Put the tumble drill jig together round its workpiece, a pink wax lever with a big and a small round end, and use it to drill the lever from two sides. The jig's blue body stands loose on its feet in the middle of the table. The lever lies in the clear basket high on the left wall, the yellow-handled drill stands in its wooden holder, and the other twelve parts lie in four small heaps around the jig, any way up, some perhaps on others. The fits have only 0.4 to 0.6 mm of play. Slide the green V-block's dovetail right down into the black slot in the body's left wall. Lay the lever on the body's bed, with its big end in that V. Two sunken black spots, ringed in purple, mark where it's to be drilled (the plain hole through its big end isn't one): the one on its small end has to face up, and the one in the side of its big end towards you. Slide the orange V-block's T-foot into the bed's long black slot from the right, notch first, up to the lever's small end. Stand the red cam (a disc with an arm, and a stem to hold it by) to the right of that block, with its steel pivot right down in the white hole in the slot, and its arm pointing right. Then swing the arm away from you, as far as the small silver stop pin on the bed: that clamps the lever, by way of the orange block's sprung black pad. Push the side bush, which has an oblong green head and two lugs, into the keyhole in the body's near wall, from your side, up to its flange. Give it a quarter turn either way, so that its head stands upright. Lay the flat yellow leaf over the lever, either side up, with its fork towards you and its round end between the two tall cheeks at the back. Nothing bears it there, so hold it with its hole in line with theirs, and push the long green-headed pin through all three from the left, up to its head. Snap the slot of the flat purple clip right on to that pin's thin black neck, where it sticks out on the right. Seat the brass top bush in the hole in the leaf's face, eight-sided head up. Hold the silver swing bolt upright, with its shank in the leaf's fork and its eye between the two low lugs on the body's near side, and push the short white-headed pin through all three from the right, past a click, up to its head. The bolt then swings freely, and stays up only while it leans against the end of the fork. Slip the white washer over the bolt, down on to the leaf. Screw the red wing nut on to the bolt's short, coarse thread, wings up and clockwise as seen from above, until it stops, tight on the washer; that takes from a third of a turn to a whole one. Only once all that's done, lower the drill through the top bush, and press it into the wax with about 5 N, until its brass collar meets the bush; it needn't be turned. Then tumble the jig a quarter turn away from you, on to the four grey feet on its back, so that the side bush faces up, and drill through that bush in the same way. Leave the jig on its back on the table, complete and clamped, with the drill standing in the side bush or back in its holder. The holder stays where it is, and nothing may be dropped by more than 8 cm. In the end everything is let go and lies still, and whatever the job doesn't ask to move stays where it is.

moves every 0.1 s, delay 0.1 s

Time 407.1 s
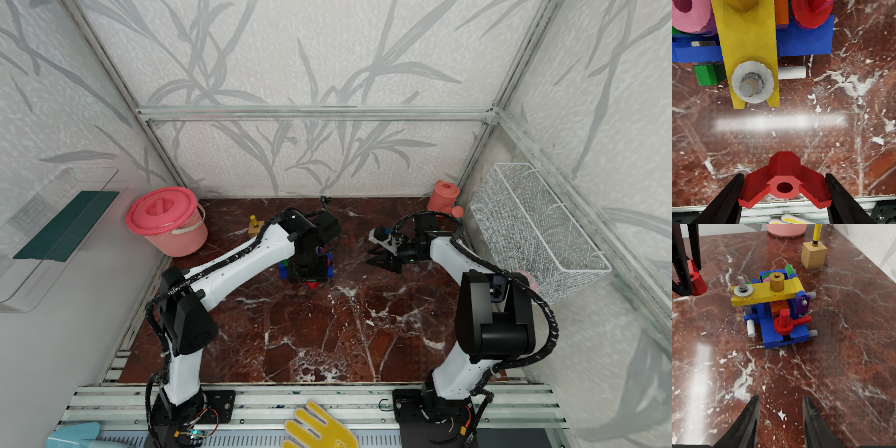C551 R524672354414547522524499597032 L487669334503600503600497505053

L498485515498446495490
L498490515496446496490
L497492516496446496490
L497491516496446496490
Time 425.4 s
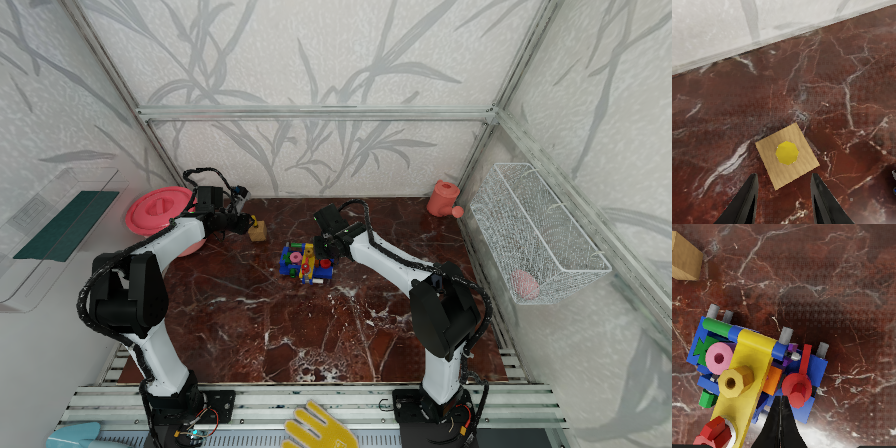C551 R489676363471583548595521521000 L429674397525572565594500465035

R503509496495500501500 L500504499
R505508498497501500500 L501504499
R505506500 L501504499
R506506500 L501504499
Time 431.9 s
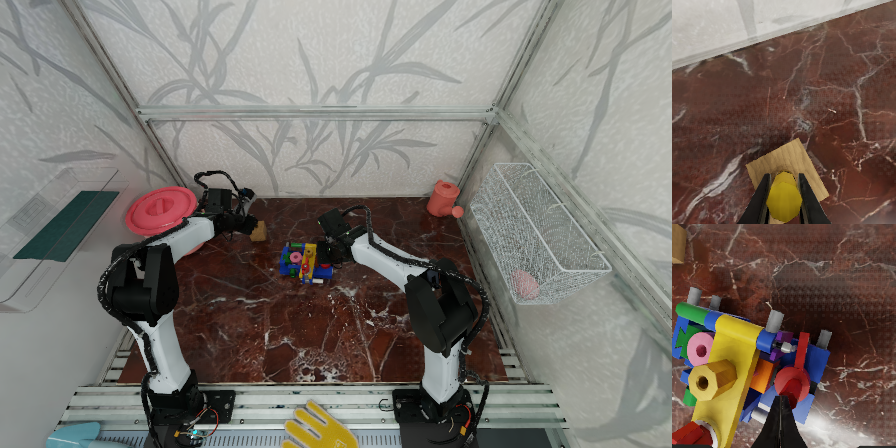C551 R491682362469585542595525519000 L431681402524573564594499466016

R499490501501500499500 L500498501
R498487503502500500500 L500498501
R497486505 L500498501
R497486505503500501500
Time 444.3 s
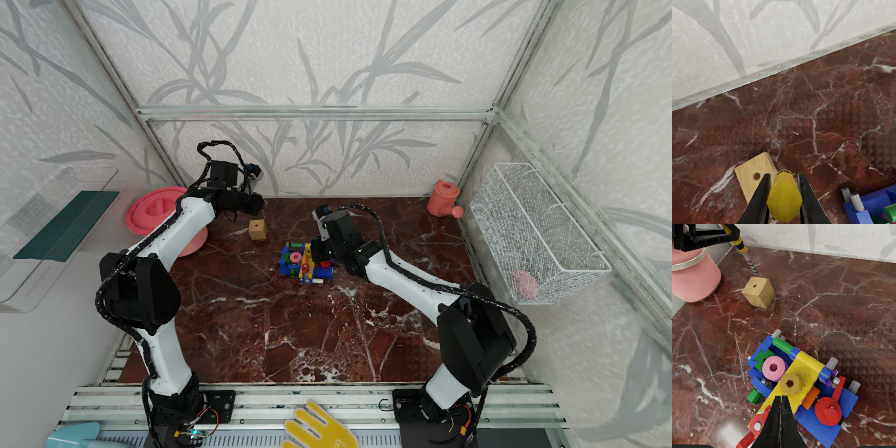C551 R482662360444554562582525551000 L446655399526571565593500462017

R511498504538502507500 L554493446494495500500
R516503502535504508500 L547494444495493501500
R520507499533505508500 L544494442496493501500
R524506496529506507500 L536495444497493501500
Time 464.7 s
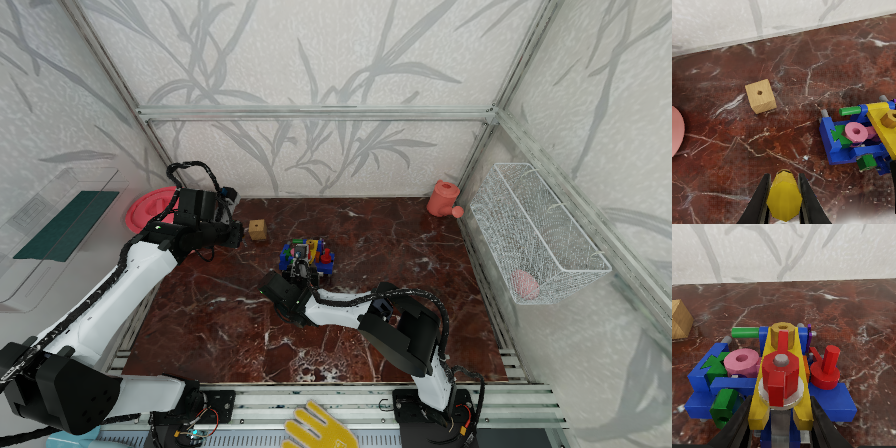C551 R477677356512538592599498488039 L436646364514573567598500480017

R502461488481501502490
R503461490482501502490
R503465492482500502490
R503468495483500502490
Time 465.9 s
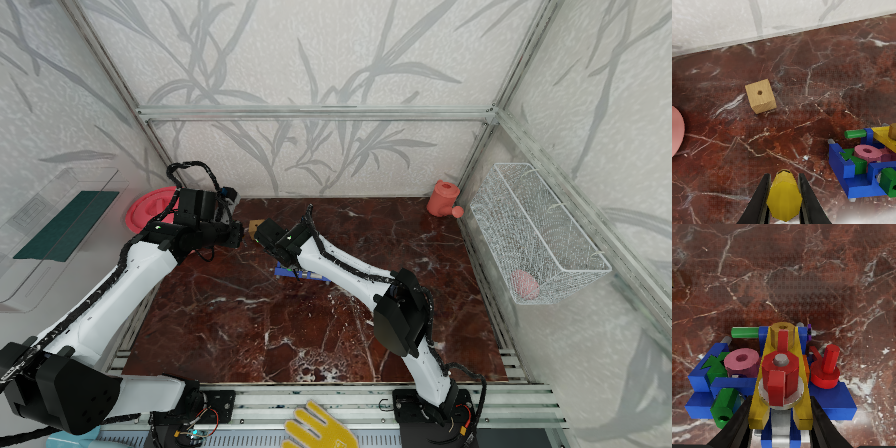C551 R478669353509584553599499486039 L436646364514573567598500480017

R497493500
R497493499
R497493499
R497493499
R497493499
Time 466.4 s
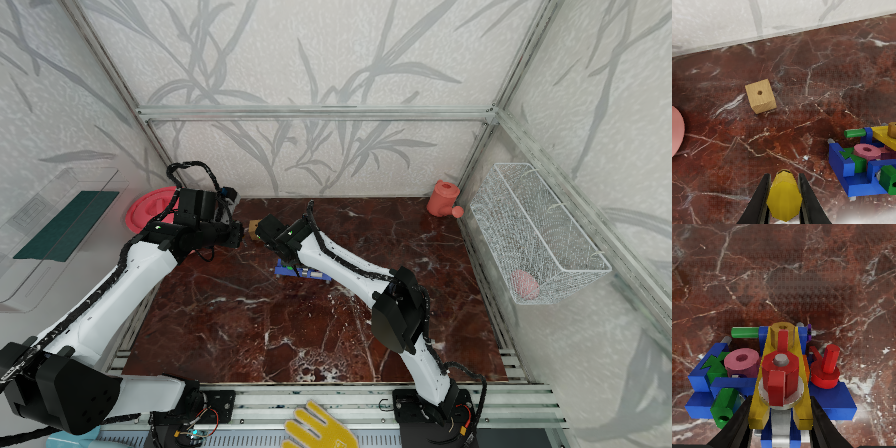C551 R478669353509586551599499485039 L436646364514573567598500480017

R497493499
R497493499
R498493500
R498494501502498500490
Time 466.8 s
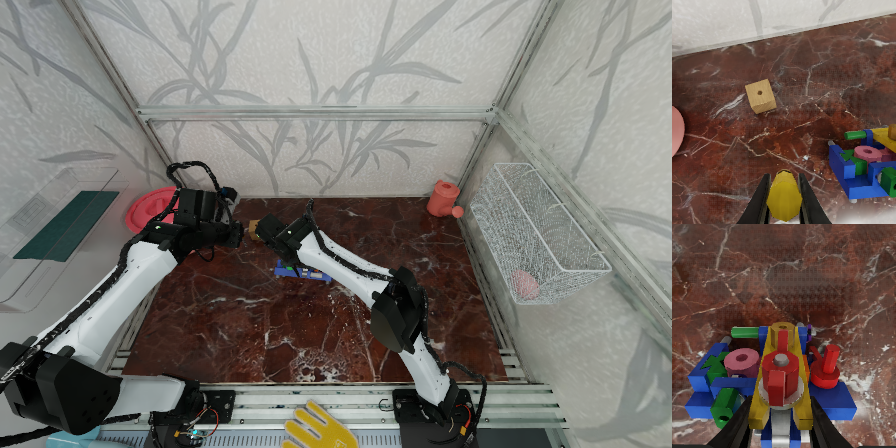C551 R478669352509586549599498486039 L436646364514573567598500480017

R498494502503498500490
R498494502
R500497506502500500507
R501500511501501500500
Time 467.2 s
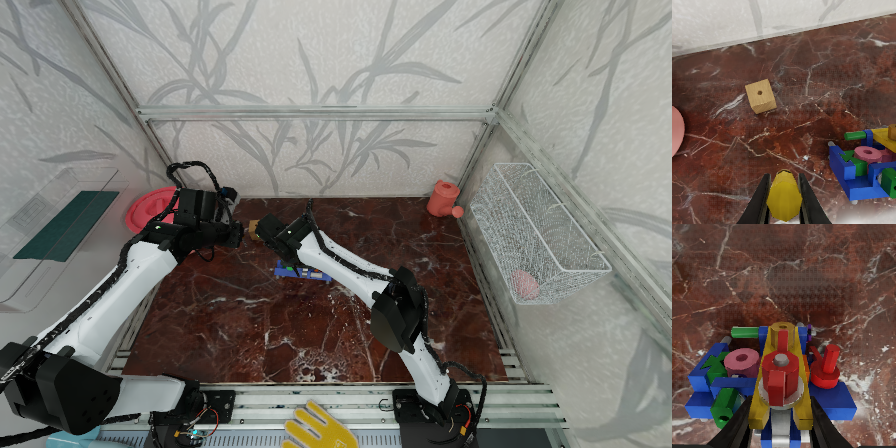C551 R478669352508586549599498487039 L436646364514573567598500480017

R502500518
R503501524503502501500
R504502529505502501500
R504503532507503502500
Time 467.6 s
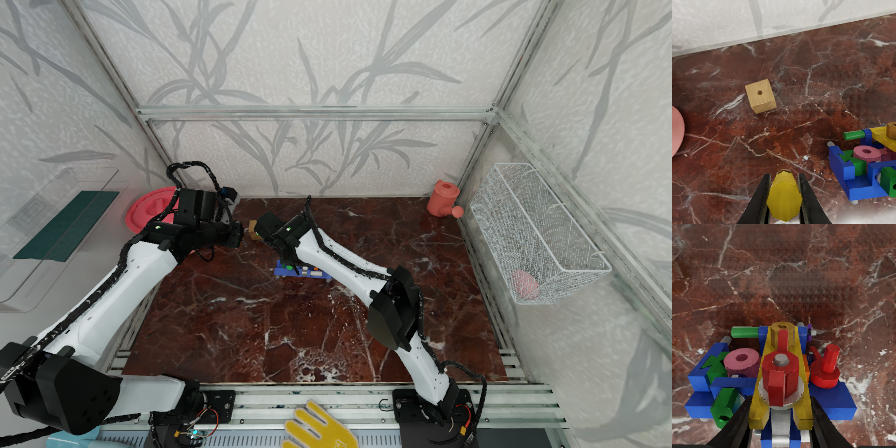C551 R478668353508587549599496490039 L436646364514573567598500480017

R504504537510503502500
R504505542512505502500
R505507547515506502500
R505509550518507502500
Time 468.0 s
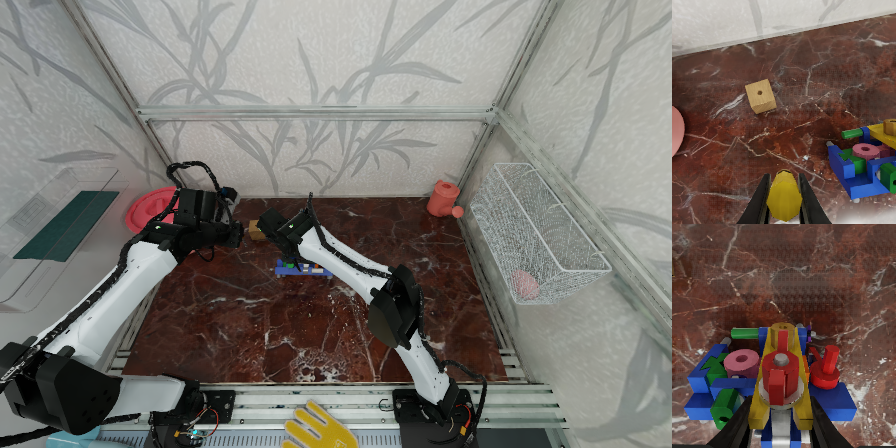C551 R478668356506587549600496495039 L436646364514573567598500480017

R505509546517508502500
R505509546518508501500
R505510542517508501500
R505511541517508501500
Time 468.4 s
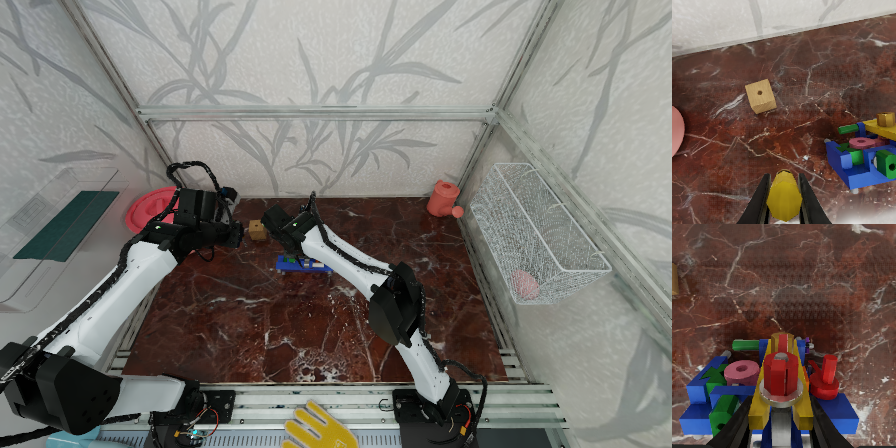C551 R478669361506584554600496495039 L436646364514573567598500480017

R506511537516508501500
R506511535515508502500
R506510532514508501500
R506510530513507501500
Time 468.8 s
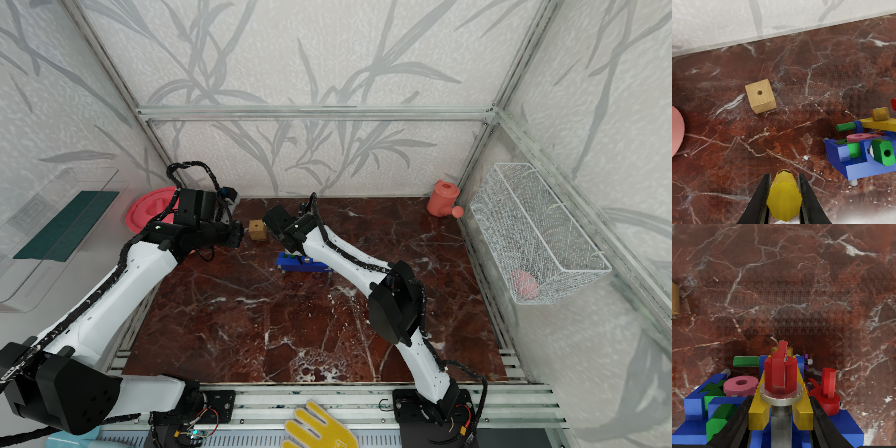C551 R479669367507579561600496494039 L436646364514573567598500480017

R506510529513507502500
R506509529513507502500
R506509525511507502500
R506508521509507503500
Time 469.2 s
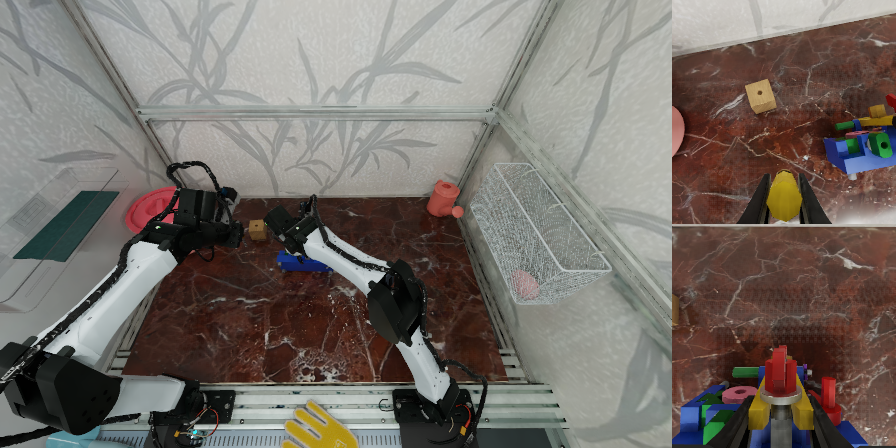C551 R479670370507576565600495494039 L436646364514573567598500480017

R506507520508507503500
R506507519508507503500
R506507518508507503500
R505507516507507503500
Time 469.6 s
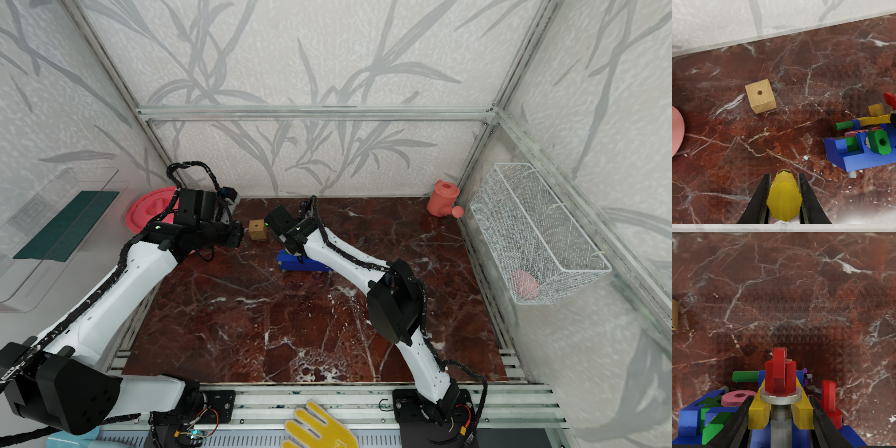C551 R479671372508573568600496493039 L436646364514573567598500480017

R504505512505505502500
R504504508502504502500
R503504505501504502500
R503503504500503501500
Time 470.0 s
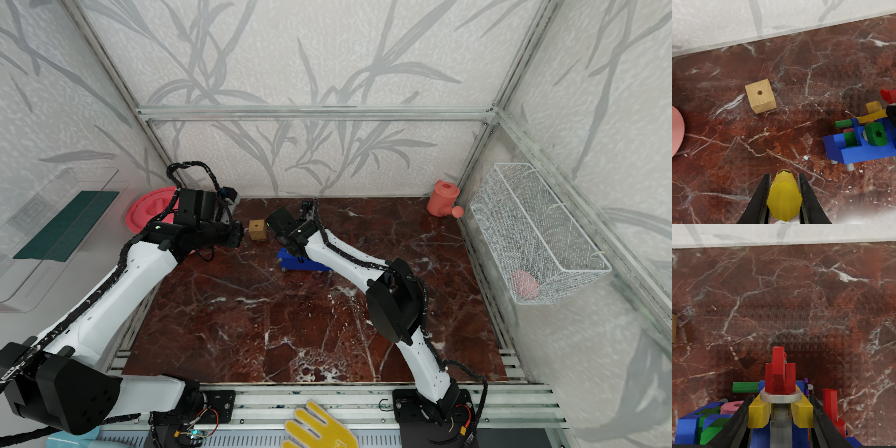C551 R479671374509570571599497490039 L436646364514573567598500480017

R502503503
R501503503
R501503502
R501503502
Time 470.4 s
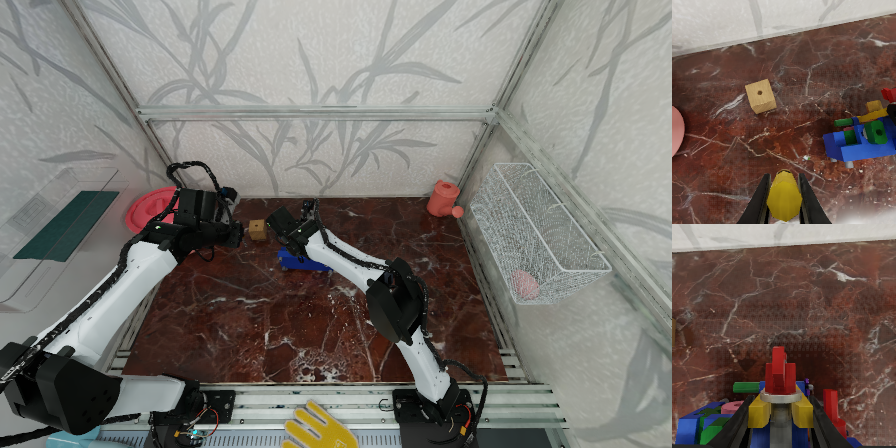C551 R480671375509570571599498489039 L436646364514573567598500480017

R500503502
R500503502
R500503502
R500503502
R500503501
R500503500
R499503499
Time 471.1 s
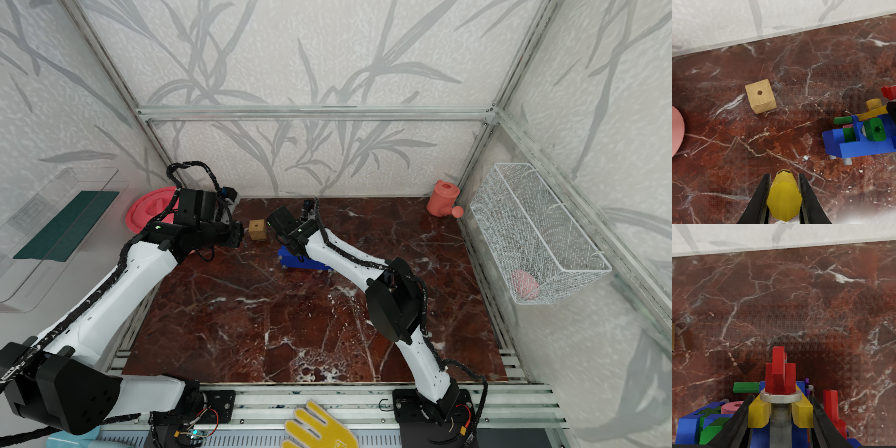C551 R480671376510569571599498488039 L436646364514573567598500480017

R499503498
R499503497
R499503496
R499503496
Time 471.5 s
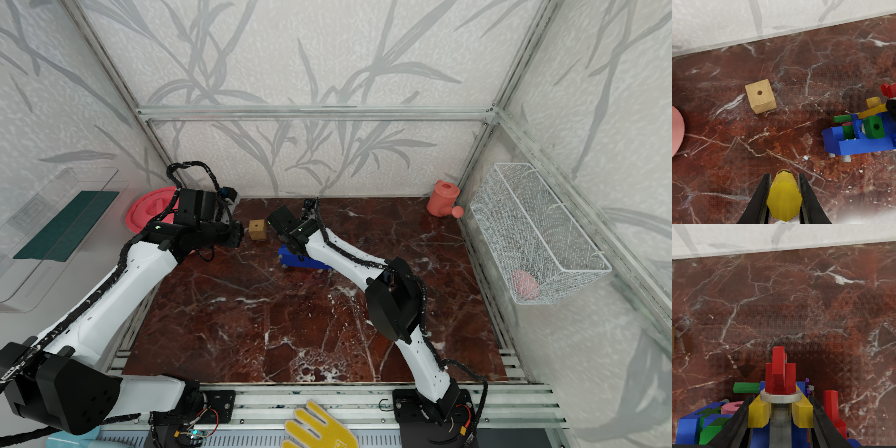C551 R480671376510569571599499487039 L436646364514573567598500480017

R499503496
R500503499
R500503502
R500503505
R500503507
R501503505
R500503504
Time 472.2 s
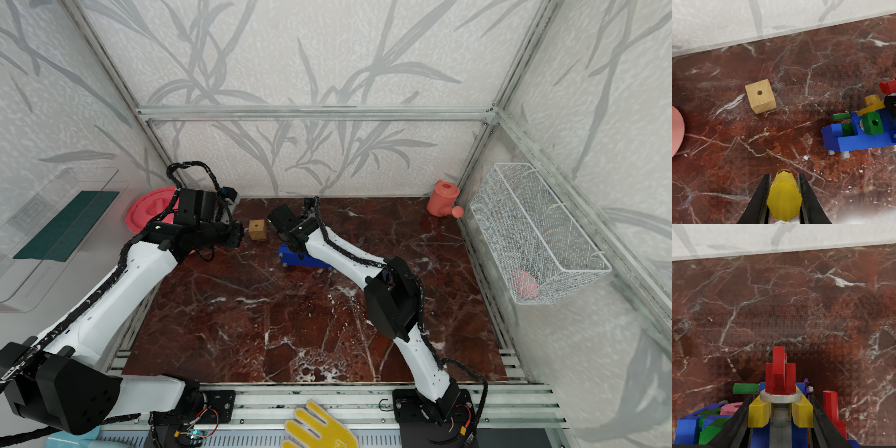C551 R480671378511569572599498487039 L436646364514573567598500480017

R500503504
R500503505
R500503506
R500502503
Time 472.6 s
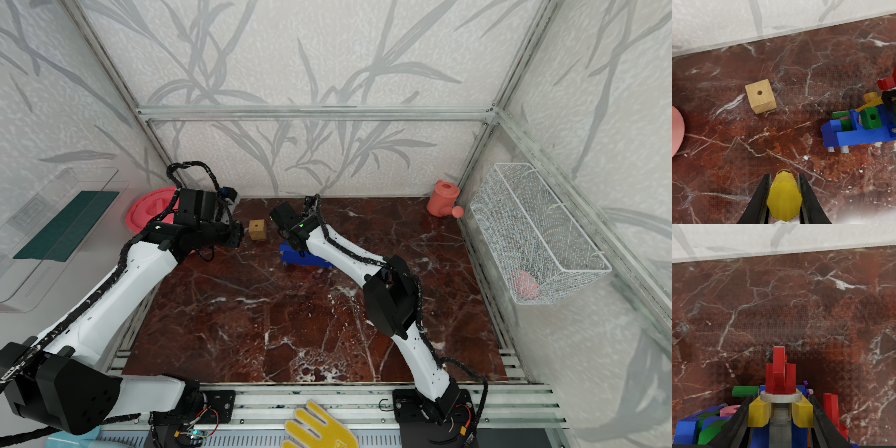C551 R481672380511569571599498487039 L436646364514573567598500480017

hold
hold
hold
R499500499500499500516
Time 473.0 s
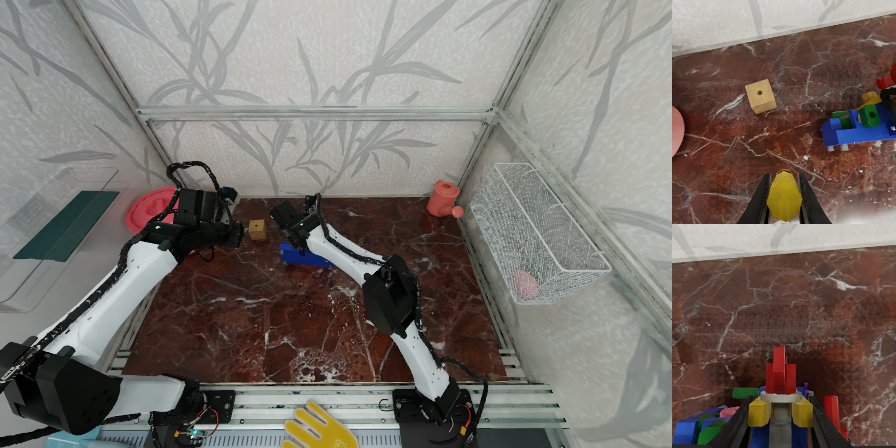C551 R481672381510570571599498487039 L436646364514573567598500480017

R500500499500500500516
R499500498499500500510
R495501494
R493497488
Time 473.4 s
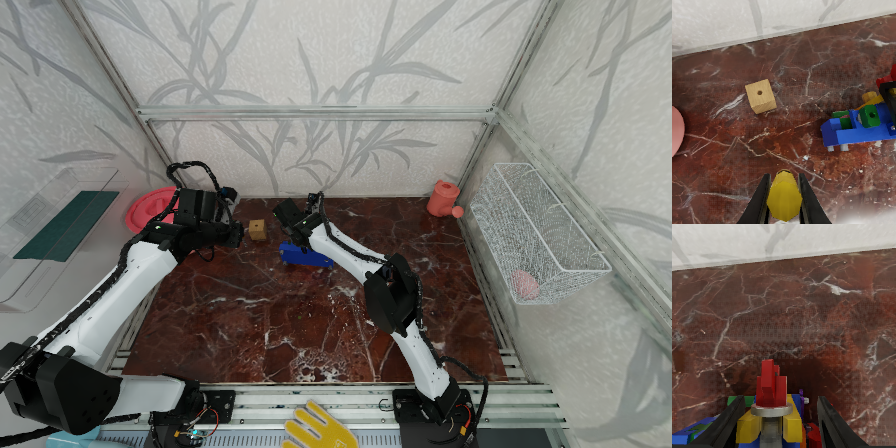C551 R483671383512568572599499485054 L436646364514573567598500480017

R495494482
R495486474
R494476468
R496475474
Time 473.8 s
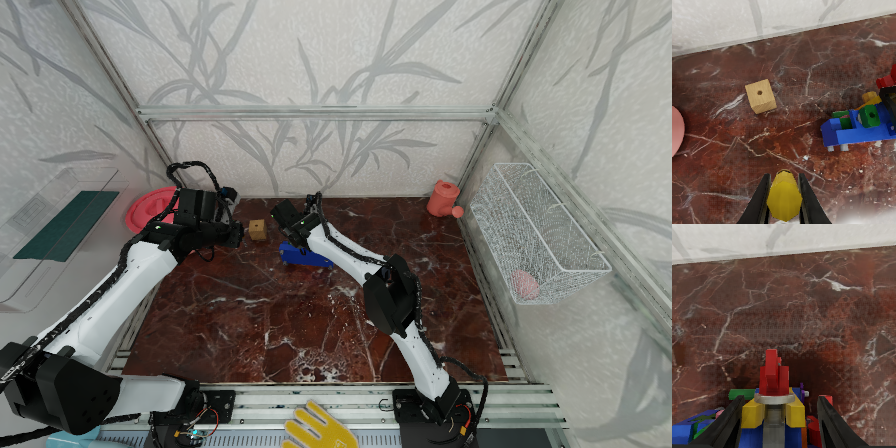C551 R482672380512570570599497486054 L436646364514573567598500480017

R499474482
R502474490502501503500
R503477493503501503500
R502478493503500503500
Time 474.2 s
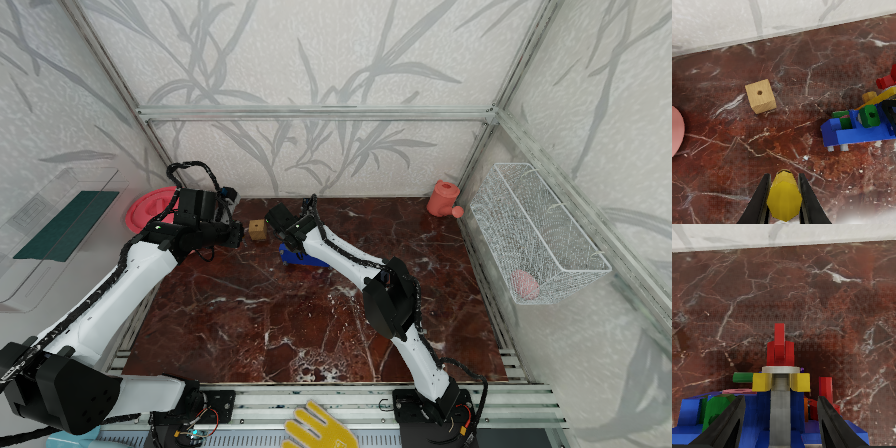C551 R480671376513571569599495487054 L436646364514573567598500480017

R502478493502500503500
R502482494502500503500
R501492495
R500503496
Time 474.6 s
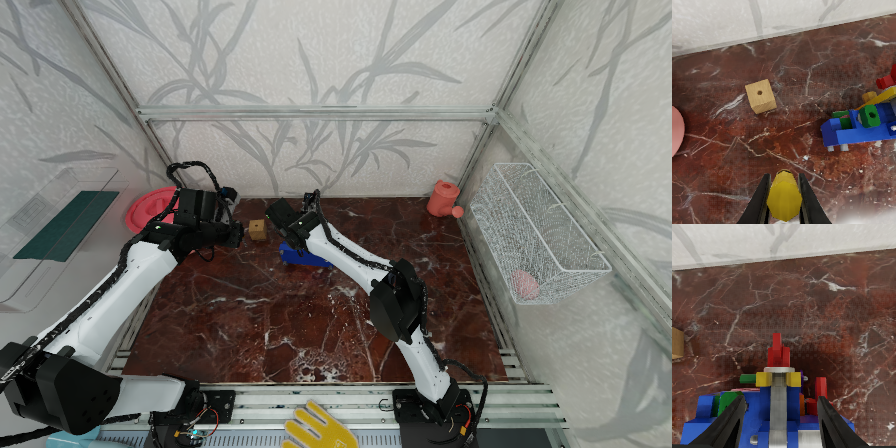C551 R481663376510569572599500486054 L436646364514573567598500480017

R499511497498500498500
R499511498
R499507500
R500507501
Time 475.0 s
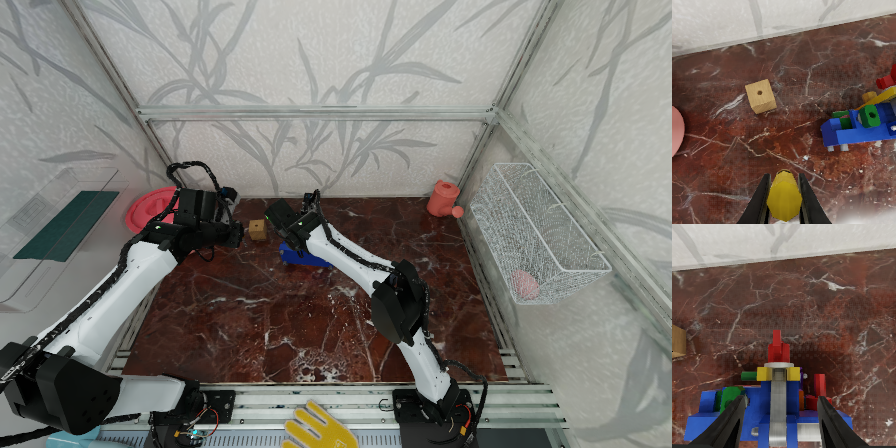C551 R481663375510569572599500486054 L436646364514573567598500480017

R500507501
R500506501
R500506501
R500506501
R500506501
R500505501
R500503501
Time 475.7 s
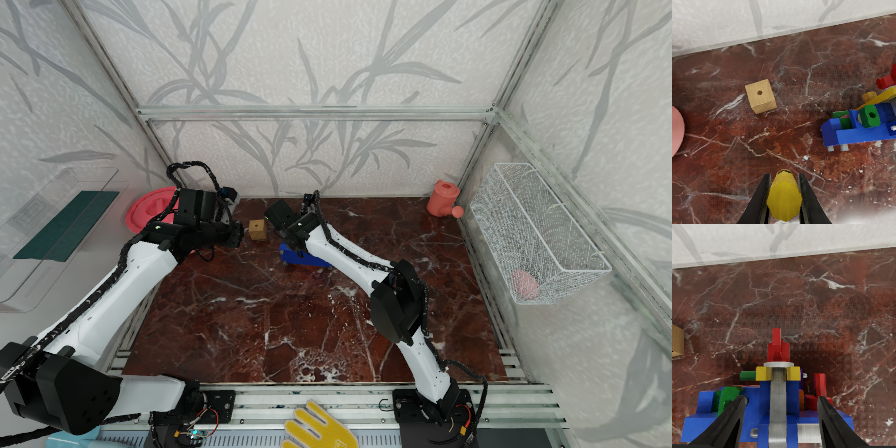C551 R481664375511569571599499486054 L436646364514573567598500480017

hold
hold
hold
R508488488 L516490508500498500500
R516478476 L531480517500497499500
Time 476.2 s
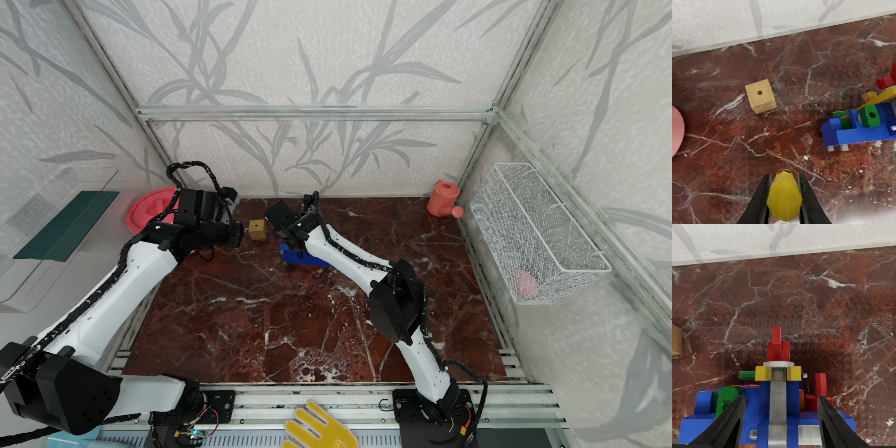C551 R481665375511570571599498486054 L436646364514573566598500480017

R530468460499498502500 L553474525501495499500
R539450450500496506500 L566474525501493499500
R537458461499488517500 L564491517501490499500
R529477476495479526500 L557507511500489500500
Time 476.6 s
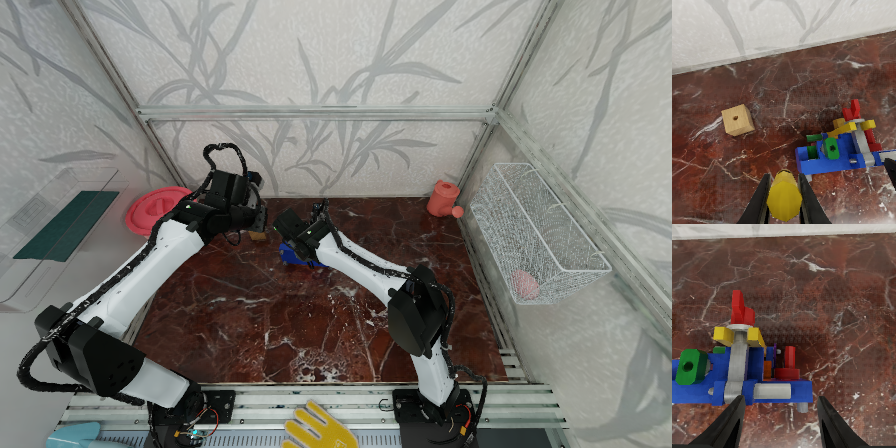C551 R491663362512573568599495488054 L455639373516571568598499479017

R516499494497469530500 L540520505499489501500
R504508507501463532500 L529519506501489500500
R490499506510457532500 L514514505503491499500
R483482504519453533500 L506510506505493499500
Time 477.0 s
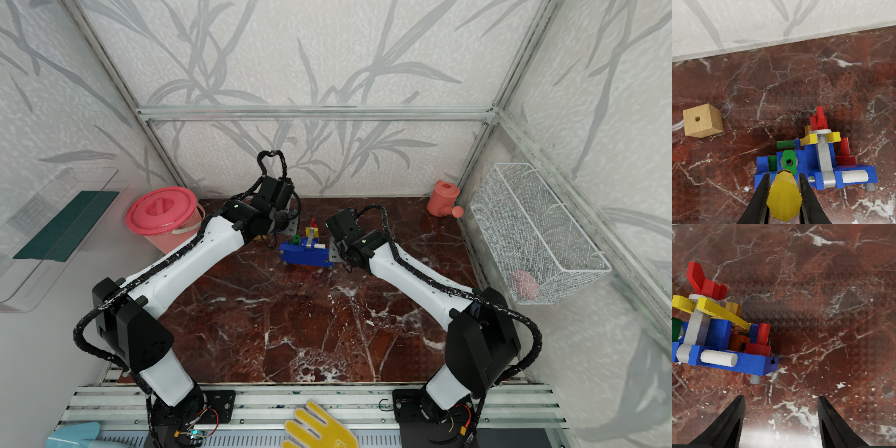C551 R505668358484578560598517503054 L471647374511574567599499484017

R483463499529452532500 L500506505504495499500
R486452494537453530500 L499502503503496500500
R492448487543455526500 L500496502503497500500
R495448481546456522500 L500495501502497500500
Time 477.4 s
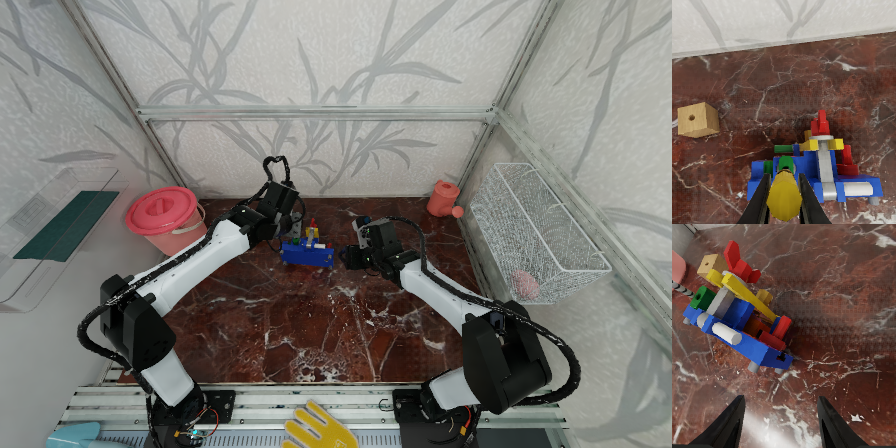C551 R508671356446561557584538539054 L471650375509572568599499488017

R498450475550458518500 L500497500
R500452471552459516500 L500497500
R497461475553462513500 L500497500
R493468481553464510500 L500497500
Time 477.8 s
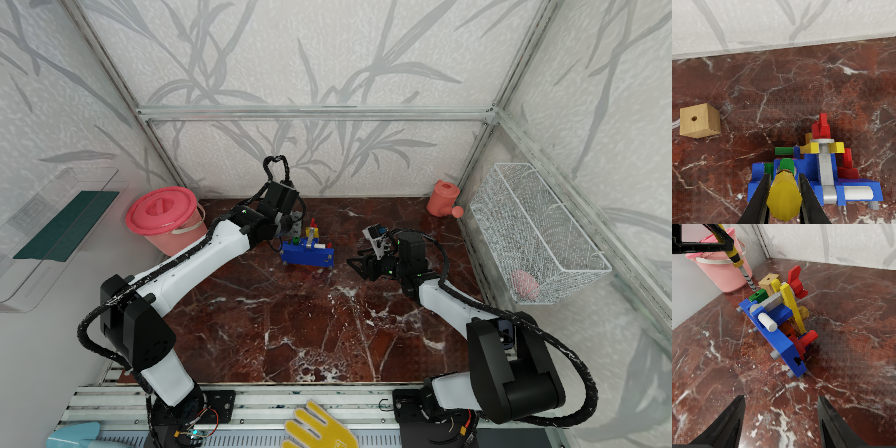C551 R512666351419528551558528577054 L471649375508572569599499490017

R482482500542472507500 L500498500
R475496514530480505500 L500498500
R474498519522487504500
R475491520519491504500 L501498500
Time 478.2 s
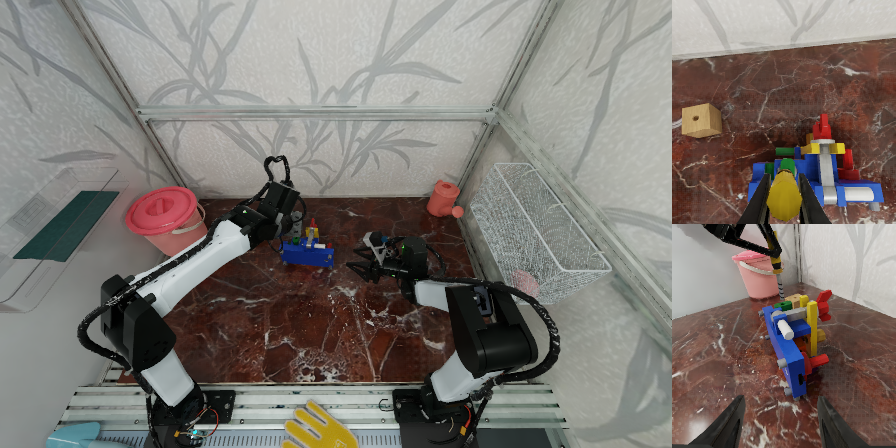C551 R509671355410515541543513589054 L471649375507571570600499490017

R479485515517493504500
R483486512514494503500
R489486508511496503500 L500502499
R493485503509496502500 L499502499
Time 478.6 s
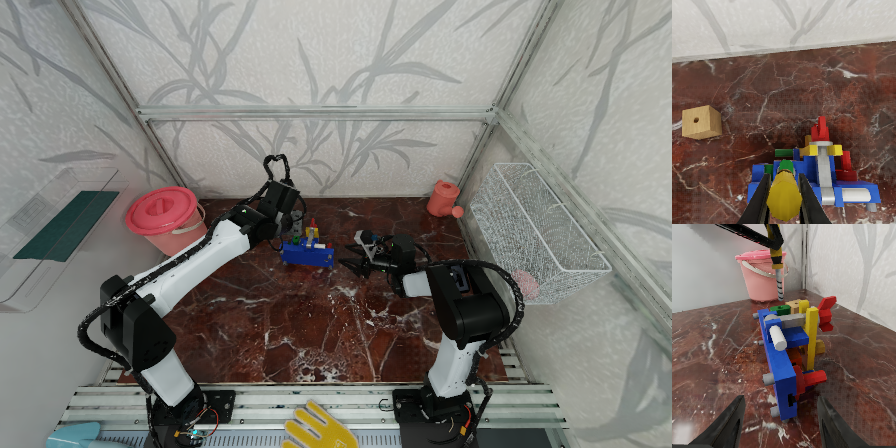C551 R503674360408511538539505592054 L471648376508571570600499490017

R495484500508497502500 L500502499
R496483500508497502500
R496484500508496502500
R495484499507496502500
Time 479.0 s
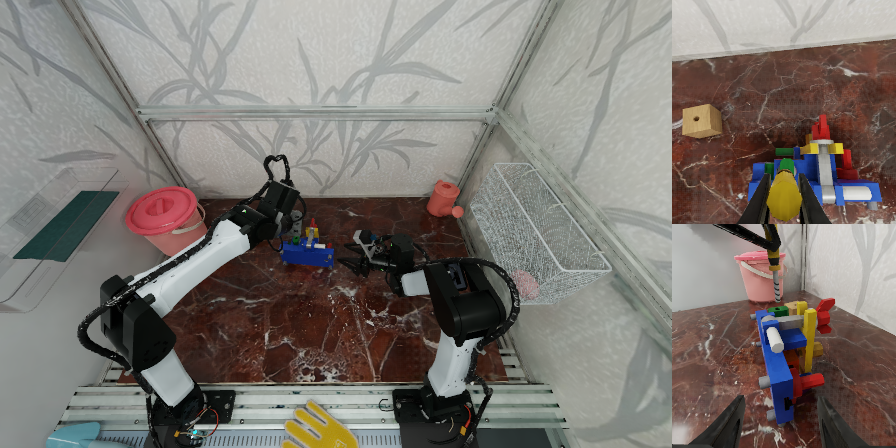C551 R503673361408510539539504592054 L471649375508571570600499490017

R496486498506496502500
R496491497504497501500
R498494497502497501500
R499496498
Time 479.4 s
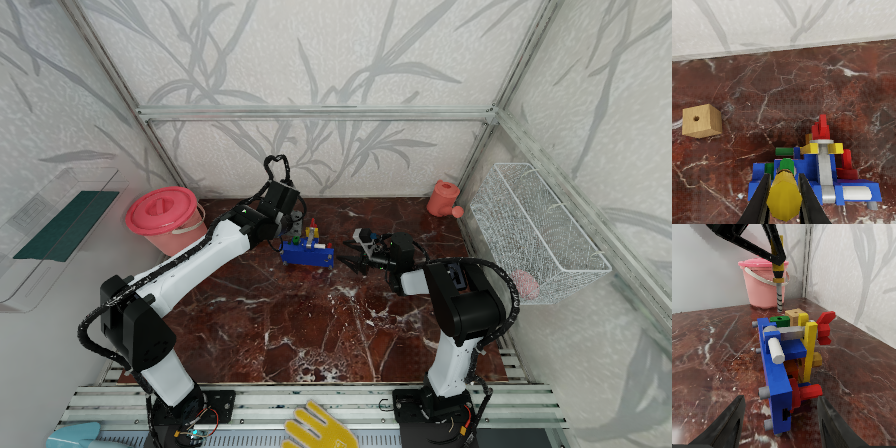C551 R502671361407507537537500593054 L471649375508571570600499490017

R500497499
hold
hold
hold
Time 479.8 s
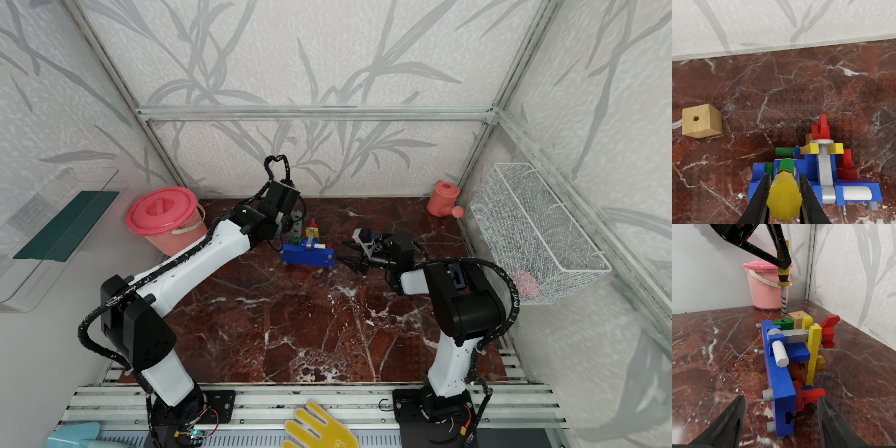C551 R502670361407506536536499593054 L471649375508571570600499490017

hold
L501502501498500500500
L502503501496500501500
L502504501497500501500
L501504499
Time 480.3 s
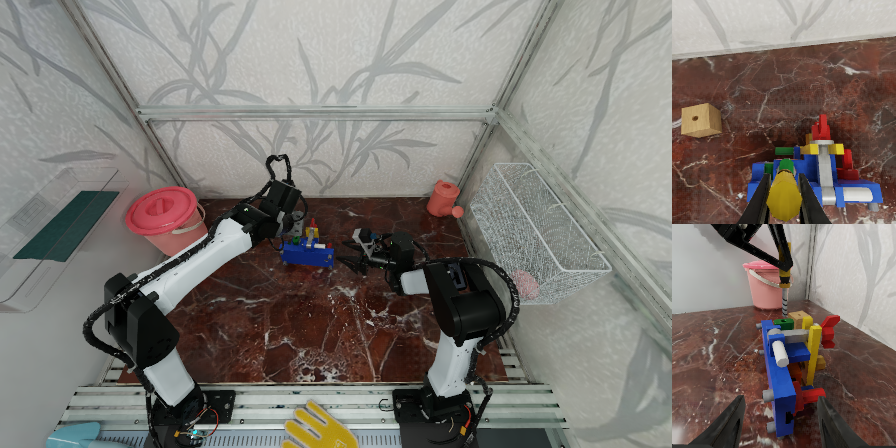C551 R502670361407506535535499593054 L472649376507572569600500490017

L500504497
L500505498
L500506498
L499507498
L499509498
L499510498
L500510499
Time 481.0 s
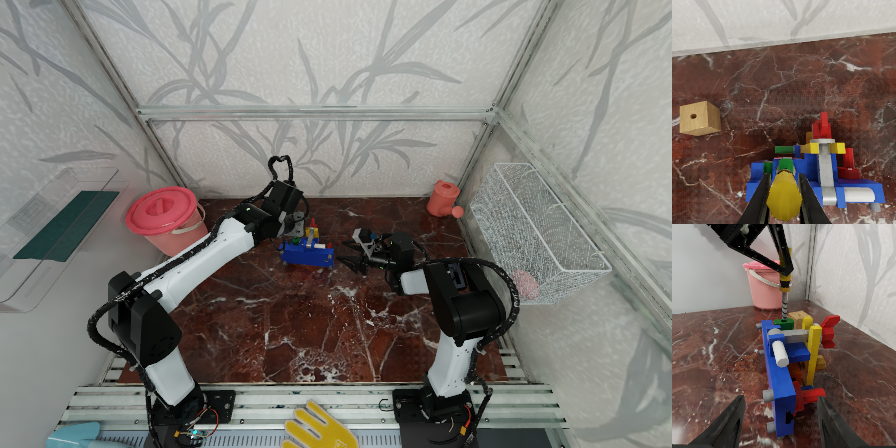C551 R502670361407506535535499593054 L472651376506573568600501490017

L501510500
L500512500
L500512500
L500510500
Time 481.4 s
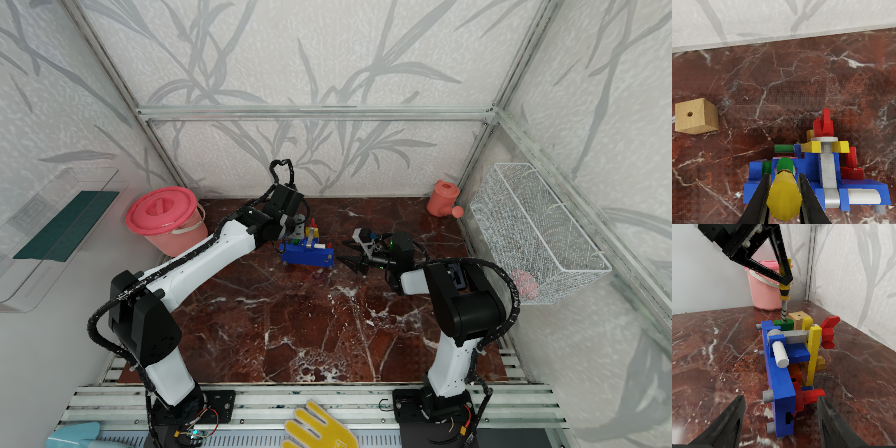C551 R502670361407506535535499593054 L472654376506574567600501490017

L500510500
L500510500
L500510500
L500510500
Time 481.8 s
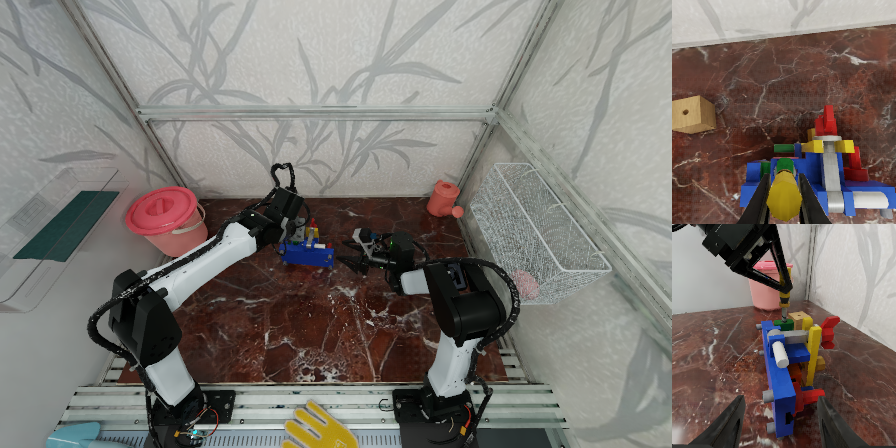C551 R502670361407506535535499593054 L472656376506574567600501490017

L500510500
L500510500
L500510500
L500510500
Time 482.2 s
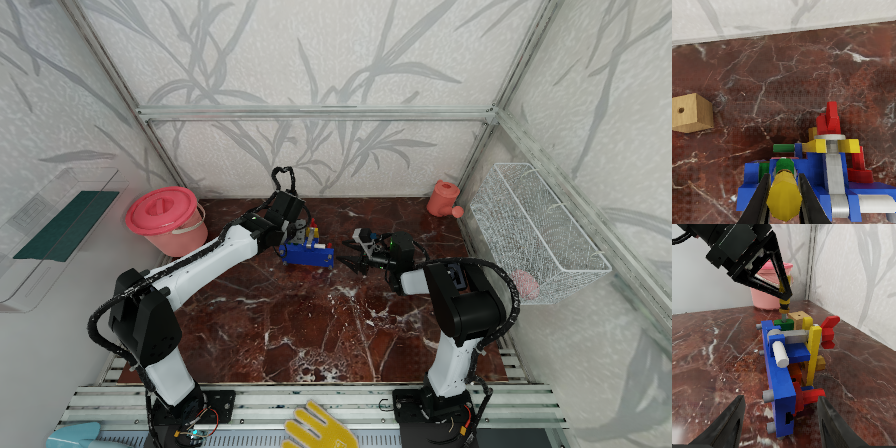C551 R502670361407506535535499593054 L472659376506574567600501490017

L500510500
L500508500
L500505500
L500504500
